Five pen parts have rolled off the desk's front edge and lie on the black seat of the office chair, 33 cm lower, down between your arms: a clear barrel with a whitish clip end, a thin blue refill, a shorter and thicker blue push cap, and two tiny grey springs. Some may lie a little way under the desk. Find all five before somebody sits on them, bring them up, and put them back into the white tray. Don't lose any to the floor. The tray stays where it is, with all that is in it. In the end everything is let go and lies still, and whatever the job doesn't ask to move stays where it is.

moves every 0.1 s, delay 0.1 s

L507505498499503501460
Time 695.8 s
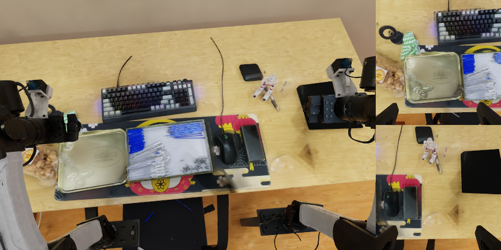C567 R587650329497588547600499508094 L410650314497589545600499508095

L514510496497506501460
L524517491495510503460
L531519489495513504481
L526514489497511504490
L524514488498511505500
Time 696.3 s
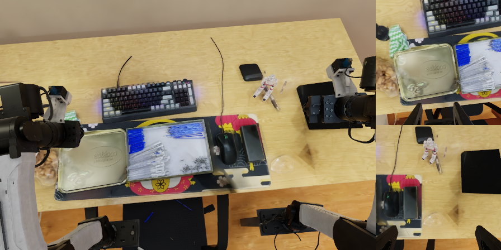C567 R587650329497588547600499508094 L418657311501593537600500496038

L524517488498511506500
L525518487497512506500
L524519486497512506500
L523520486497512506500
L521519487498511505500
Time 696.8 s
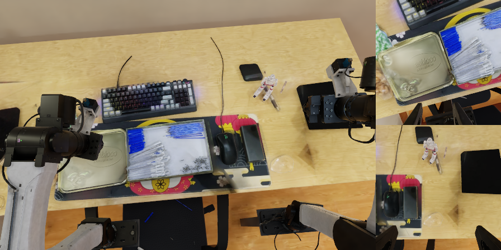C567 R587650329497588547600499508094 L429665306502595530597505477038

L522520486498512505500
L522521485498512505500
L521519486498511504500
L521520485498512504500
L521521485498512504500
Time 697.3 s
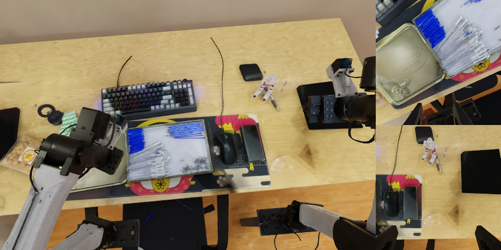C567 R587650329497588547600499508094 L440675299502598522590507458038

L520520485498512504500
L520521484498512504500
L521522483498513503500
L519521484498511503500
L519521482498512503500
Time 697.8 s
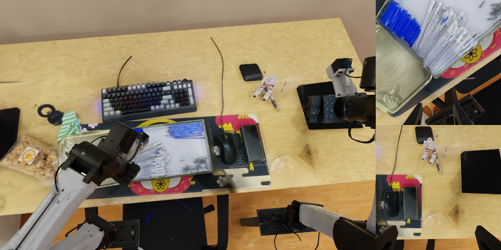C567 R587650329497588547600499508094 L449685292501599515579508440038

L520522482498512503500
L518522482498512503500
L518524481497512503500
L519526480497513503500
L518524480497512503500
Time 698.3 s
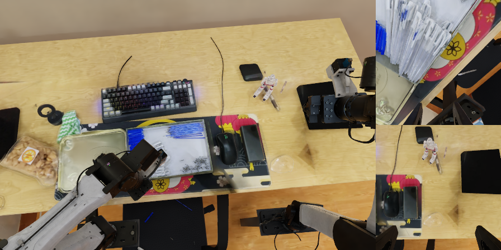C567 R587650329497588547600499508094 L458694284500600510566507425038

L518526478497513503500
L518526478497513503500
L516525478497512503500
L516526477497512502500
L517527476497513501500
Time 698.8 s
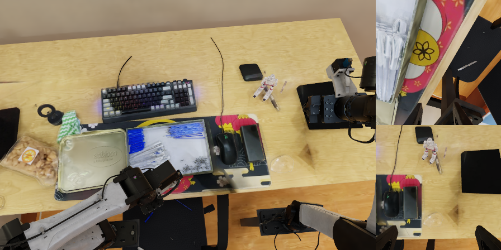C567 R587650329497588547600499508094 L465705275496600505548507413038

L515526477497513501500
L515528476497513502500
L515530475497514501500
L514528476497513501500
L512530476497513501500
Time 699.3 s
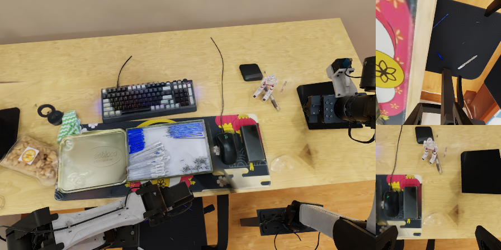C567 R587650329497588547600499508094 L471716266494600504529505405038

L513532477497514501500
L511532477497514501500
L510534478497515500500
L510535479497516499500
L509536479498516499500
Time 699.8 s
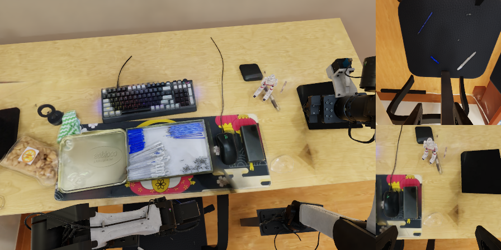C567 R587650329497588547600499508094 L474729258491600502511503401038

L507538480498516500500
L507540482498516499500
L506541483497516499500
L504542484497516499500
L504543485497516498500
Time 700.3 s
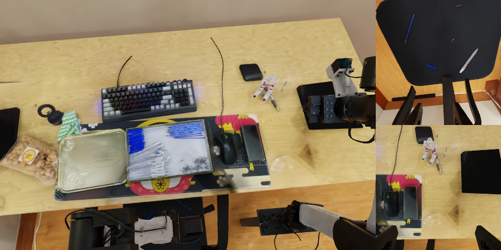C567 R587650329497588547600499508094 L475746252489599502491501400038

L503543486497515498500
L501544488497515497500
L501544488497515497500
L500543489497515497500
L500544489497516496500
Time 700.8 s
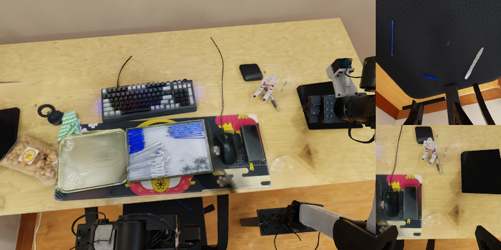C567 R587650329497588547600499508094 L473763248488599503473499404038

L499543489497516495500
L499543489497516495500
L499543489497516495500
L500544490497515495500
L501543490497515494500
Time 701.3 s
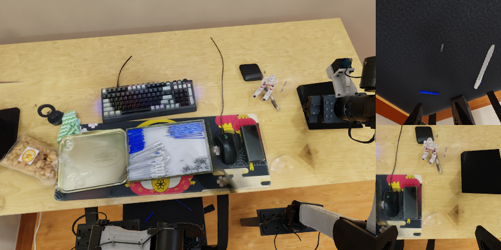C567 R587650329497588547600499508094 L469781245489599503456498410038

L501540492497513495500
L500533493497510496500
L500527494498508497500
L499522494498506498500
L498519495498505499500
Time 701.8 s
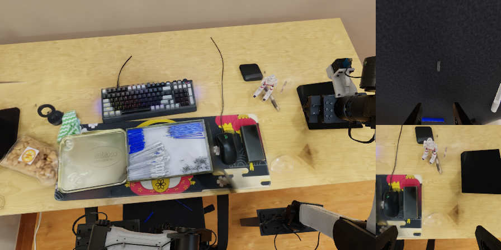C567 R587650329497588547600499508094 L470795243495600503445500417038

L496514496498503501500
L495511497498502501500
L494509497499502502500
L495506497499502502500
L498503497499502501500
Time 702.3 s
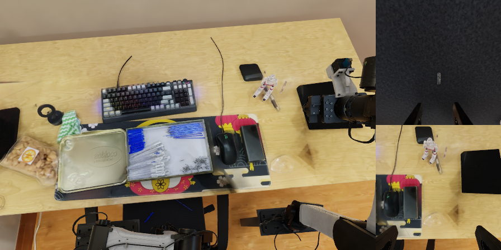C567 R587650329497588547600499508094 L471800243498600503443501418038

L500500496
L501499496498501500500
L500499496
L500499497
L499499497
L498499497
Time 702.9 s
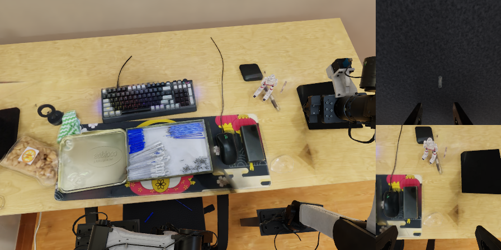C567 R587650329497588547600499508094 L472800243499600503443501418038

L497499497
L497499497
L498499497
L498499498
L498499498
L498499498
L498499498
L498499498
L498499498
L502499495
L506500491
L509505490
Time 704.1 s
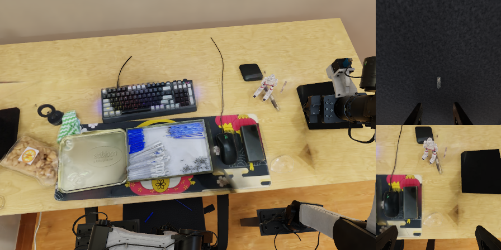C567 R587650329497588547600499508094 L472800242499600502442501418038

L509509490500499501500
L505511493
L497512497501497503500
L488513500501498504500
L484514502501498505500
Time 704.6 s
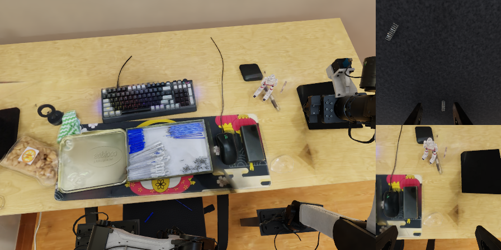C567 R587650329497588547600499508094 L479803239503600501441502419038

L486511502501498505500
L490510501501499503500
L491509501501499503500
L490510502501499503500
L490510502501499503500
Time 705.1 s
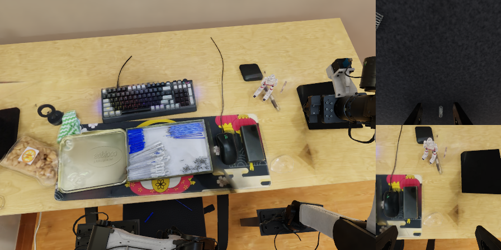C567 R587650329497588547600499508094 L477806239501600501442501419038

L490508502500499503500
L490508502501499503500
L488508502501499503500
L489508502501499503500
L488508502501499503500
L489508502501499503500
L489508502501499503500
L489508502501499503500
L488508502501499504500
L488508502501499504500
L488508502501499504500
L487508502501499504500
L487508502501499504500
L486505503501499504500
L485503504501499504500
L484503505501499503500
L484503506501499503500
L483503507501499503500
L482505506501499504500
L485507506501499503500
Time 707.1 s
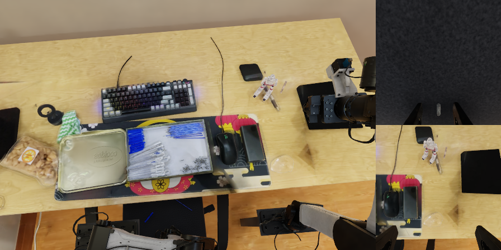C567 R587650329497588547600499508094 L476806239500600501442501419038

L487507506
L487508505
L487508505501499503500
L487508505501499503500
L487508506501499503500
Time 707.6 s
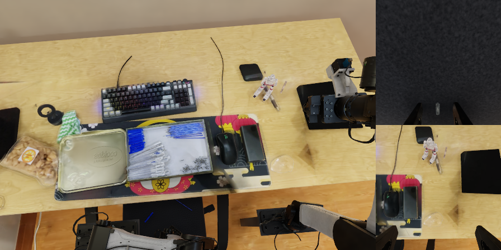C567 R587650329497588547600499508094 L476806239500600501442501419038

L487508506501499503500
L487508505501499503500
L487508505501499503500
L487508505501499503500
L487508506501499503500
L487508505501499503500
L487508505501499503500
L487508505501499503500
L487508505501499503500
L487508505501499503500
L487508505501499504495
L487508505501499504495
L487508505501499504492
L488508505501499503492
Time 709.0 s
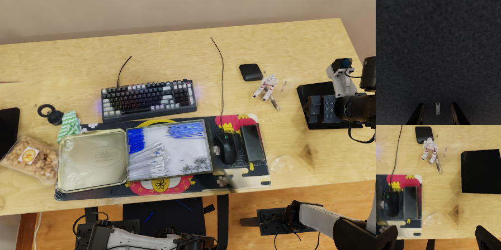C567 R587650329497588547600499508094 L476806239501600500442501419033

L489508505501499503492
L489508505501499503492
L488508505502499504492
L487508505501499504492
L488508505501499503492
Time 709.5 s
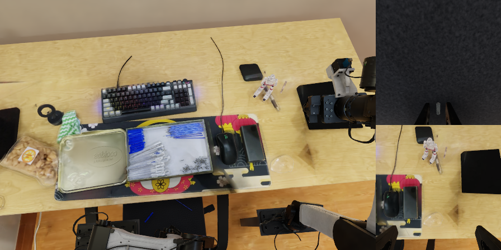C567 R587650329497588547600499508094 L476806239501600500442501419020

L488508505501499503492
L488508504501499503494
L487508505502499504495
L487508505502499504495
L487508505501499504495
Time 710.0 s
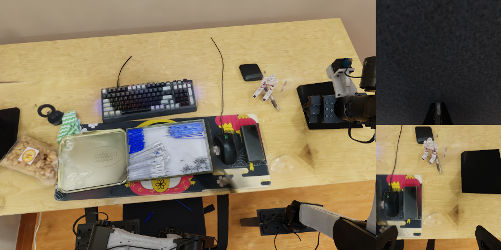C567 R587650329497588547600499508094 L476806239501600500442501419006

L488508504501499503500
L489508504501499503500
L488508504501499503500
L488508504501499504500
L490502504501499504506
L493496504501499504500
L498481504501499504500
L503467504501499504500
L509449505501498504500
L513441505501497504500
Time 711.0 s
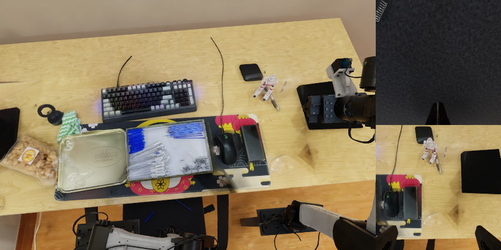C567 R587650329497588547600499508094 L477800240499600501442500418003

L507436508501496506500
L498435511501496508500
L491436514501495510500
L488436515501495510500
L489437516501494510500
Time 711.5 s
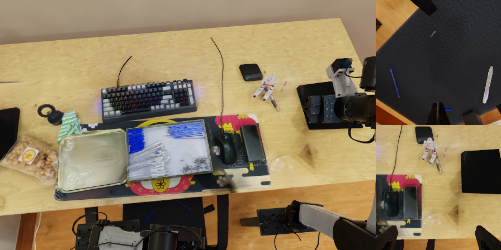C567 R587650329497588547600499508094 L485773242501600501447501416003

L492437517501494509500
L492438519501493509500
L494438521501493508500
L494437523501492508500
L493436524502492508500
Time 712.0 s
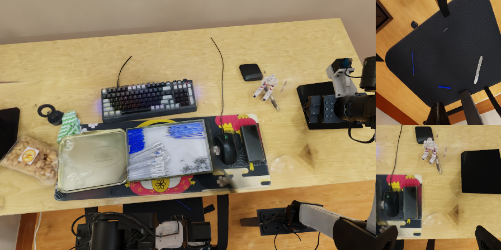C567 R587650329497588547600499508094 L489747249501600501455501411003

L490437528502490508500
L488438531502489507500
L487441537502487506500
L488444541502485505500
L490450547502484504500
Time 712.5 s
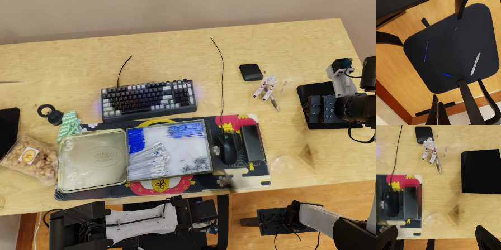C567 R587650329497588547600499508094 L491723261501600501469502405003

L491454552502482503500
L492464550502484502500
L493472546501486502500
L495479542501488503500
L498488543500489503500
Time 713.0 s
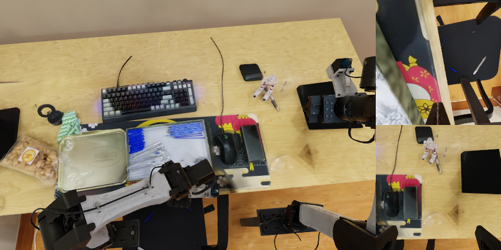C567 R587650329497588547600499508094 L490708281503600503493503400004

L500496544499489504500
L500501544499489504500
L501507544499489504500
L502511543499490503500
L501515542499490503500
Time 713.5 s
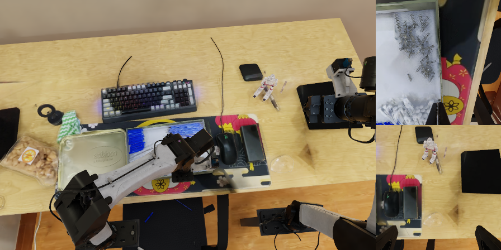C567 R587650329497588547600499508094 L490707298500600502509502400004

L500511530499494502500
L501512525499495502500
L502512522500496501500
L503514523500496501500
L501515522500496501500
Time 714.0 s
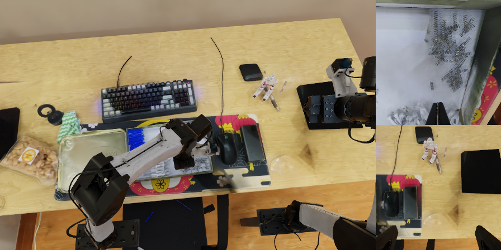C567 R587650329497588547600499508094 L490713308497600500517500402004

L502509517500497500500
L503507514
L503507511
L503509511501498500500
L502510511
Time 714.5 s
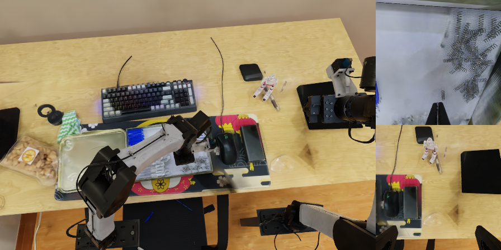C567 R587650329497588547600499508094 L490717312497600499520500402004

L501509510
L501508509
L501508509
L500508507500498500500
L499508506
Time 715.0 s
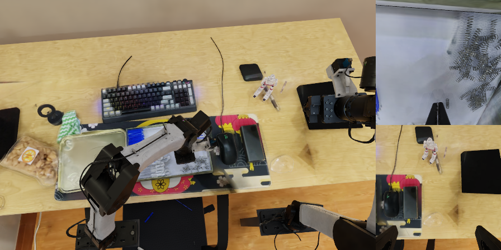C567 R587650329497588547600499508094 L490719314497600499521500402004

L498506505
L498505504
L498505503
L498505503
L499504503
L500501503
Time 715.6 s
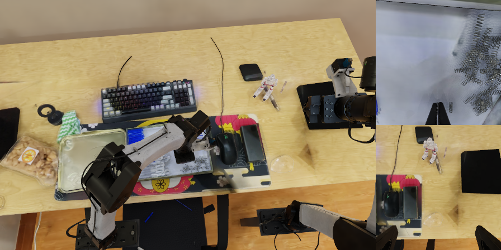C567 R587650329497588547600499508094 L490721314497600499522499402004

L501499502
L501499502
L501499502
L501499502
L501499502
L501499502
L501499502
L501499502
L501499502
L501499502
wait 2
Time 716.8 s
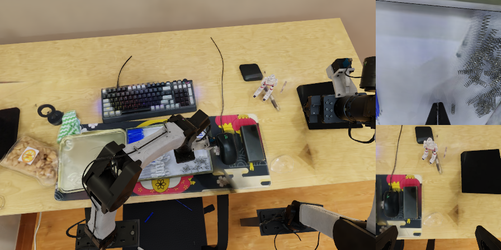C567 R587650329497588547600499508094 L490721315497600499522500402004

hold
hold
L500500499500500500515
L500500499500500500515
L500500499500500500510
hold
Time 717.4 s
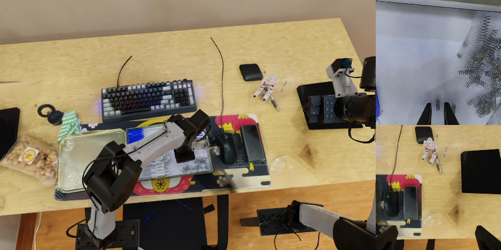C567 R587650329497588547600499508094 L490721315497600499522500402017

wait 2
L500491497
L500482495500501500500
L501470482500503501500
L502458470500505501500
L501458459501507501500
L501463452501508501500
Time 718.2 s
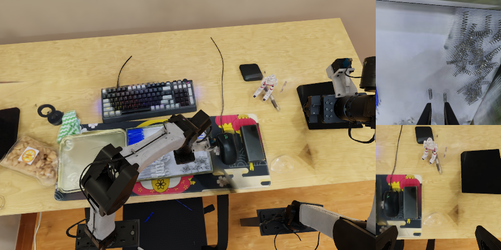C567 R587650329497588547600499508094 L490716311496600498520499402017

L497475451501507502500
L491490450499506505500
L491497450499506505500
L492500452500506505500
L493503454501506504500
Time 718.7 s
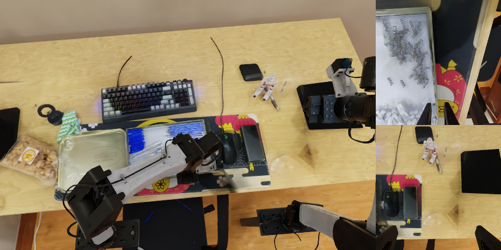C567 R587650329497588547600499508094 L493709293495600498508499400017

L494507456501506503500
L494510459501505502500
L496514462501505502500
L497517463501505501500
L498518465502505501500
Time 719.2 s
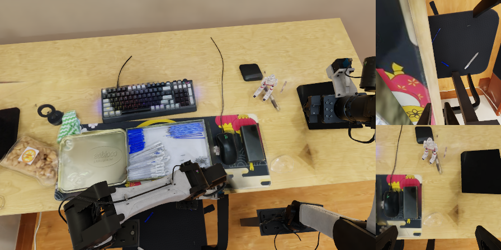C567 R587650329497588547600499508094 L492714275489599497498496400017

L497522466502504501500
L498524467502504501500
L497527469501504501500
L496531469501504502500
L495534469500504503500
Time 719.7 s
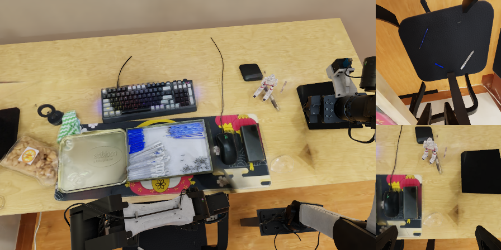C567 R587650329497588547600499508094 L492723261486599498489497401017

L495534469500504503500
L494535470500504502500
L493536470500504501500
L493536471500504501500
L493536471499504501500
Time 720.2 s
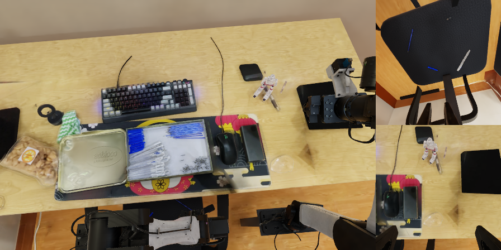C567 R587650329497588547600499508094 L490737249481598499481496402017

L494537472499504501500
L492536473499504501500
L491537473500504502500
L491537473500503502500
L492537473500503502500
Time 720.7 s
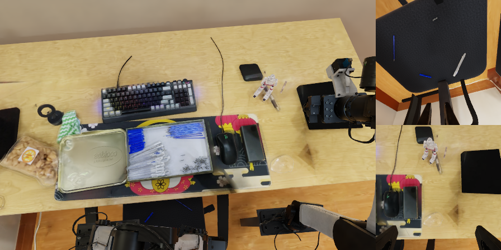C567 R587650329497588547600499508094 L488751239478598500474494404017

L494537474500503501500
L497537474500503501500
L500537474500503500500
L497538476499503499500
L492538479
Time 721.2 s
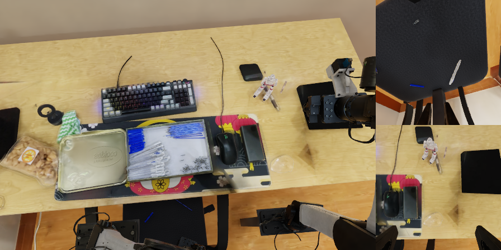C567 R587650329497588547600499508094 L486767229475597502469494405017

L489538481500502499500
L485538484499502498500
L482537485498503497500
L478535488498502496500
L470532493498502496500
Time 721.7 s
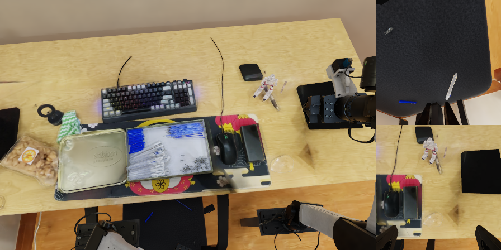C567 R587650329497588547600499508094 L481782223476597502464493407017

L465530497497502495500
L465527499496502494500
L466522500494502492500
L465517501494503491500
L468512501493503491500
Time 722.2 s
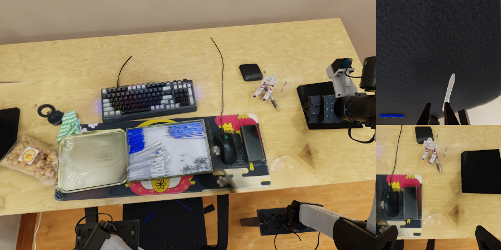C567 R587650329497588547600499508094 L466793222480598500461492408017

L480508499494502492500
L487505498494501492500
L490503498494501492500
L484501501495501494500
L480500504496501496500
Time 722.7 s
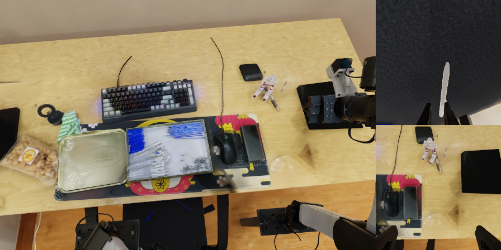C567 R587650329497588547600499508094 L458796223489599495457491410017

L486499503497501497500
L491501501497501497500
L493502500498501498500
L490503502
L488503504499501500500
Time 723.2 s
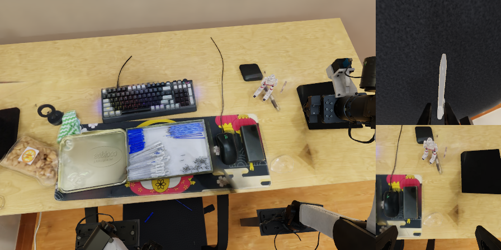C567 R587650329497588547600499508094 L454798223493599492456489411017

L489504504
L491505503
L494502502
L497500500
L497499500
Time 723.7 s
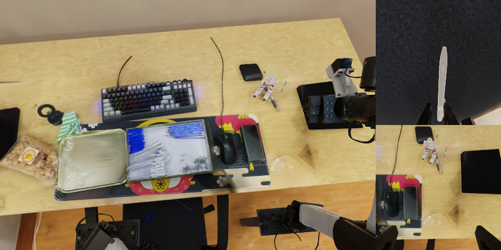C567 R587650329497588547600499508094 L452800224492599491456489411017

L496498501
L495498501
L495498502
L495498502
L494498502
L494498502
L494498502
L494498502
L494498502
L494498503
L495498503
L495498503
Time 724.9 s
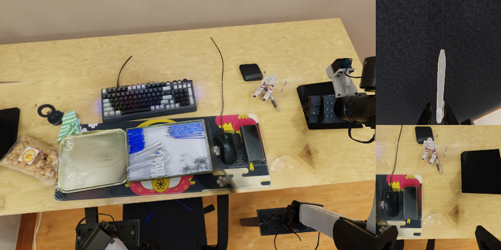C567 R587650329497588547600499508094 L452800224493599491456489411017

L495498503
L493503502500501501527
L491508500498502502527
L491507500498502502515
L496509498
L500509497
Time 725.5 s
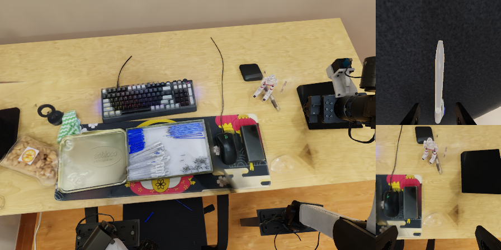C567 R587650329497588547600499508094 L449802224491599490455487411044

L502510496
L500508498
L500507499
L500508499
L501508499
